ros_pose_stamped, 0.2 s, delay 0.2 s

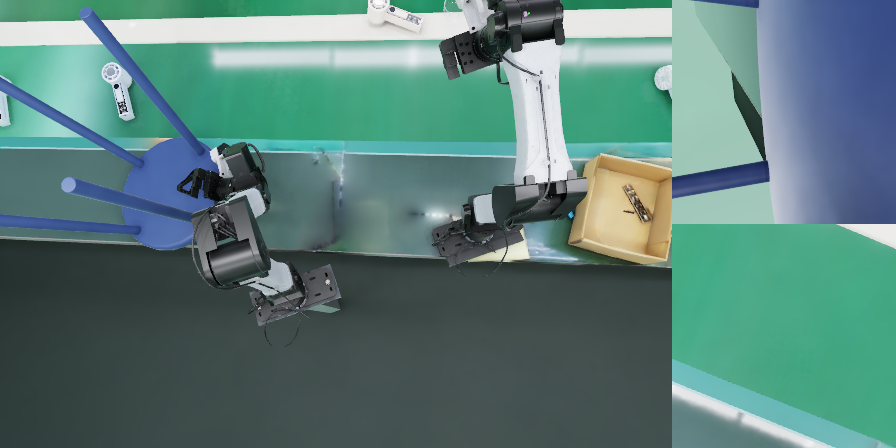R 277 -278 297, 44 0 -90, 0 -100 0, 95. L 304 372 80, 35 87 -34, -14 -31 -94, 94. Camera -136 37 1037, 25 4 -97, -32 -94 -12
right_pose: {position: {x: 0.2766, y: -0.2778, z: 0.2974}, orientation: {x: 0.974, y: 0.001, z: 0.225, w: 0.001}}
right_gripper: {position: 0.0946}
left_pose: {position: {x: 0.3039, y: 0.3720, z: 0.0798}, orientation: {x: -0.803, y: 0.163, z: -0.105, w: 0.564}}
left_gripper: {position: 0.0943}

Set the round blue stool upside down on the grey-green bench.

right_pose: {position: {x: 0.2765, y: -0.2777, z: 0.2974}, orientation: {x: 0.974, y: 0.001, z: 0.225, w: 0.001}}
left_pose: {position: {x: 0.3079, y: 0.3632, z: 0.0632}, orientation: {x: -0.819, y: 0.194, z: -0.115, w: 0.529}}
left_gripper: {position: 0.0944}
